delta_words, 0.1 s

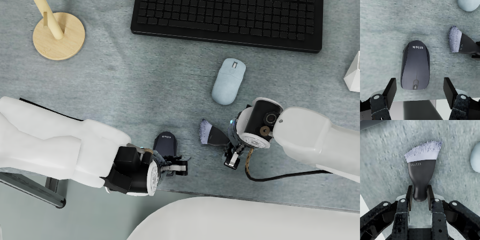R 111 962 239, -14 99 6, 39 0 92, 28. L -36 918 196, 20 92 33, 98 -19 -7, 72. Camera 981, 0 96 29, 100 0 0

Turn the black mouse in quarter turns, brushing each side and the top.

R right 0 close 28 L right 3 down 15 away 18 tipaway 5 cw 1 tipleft 11 open 1
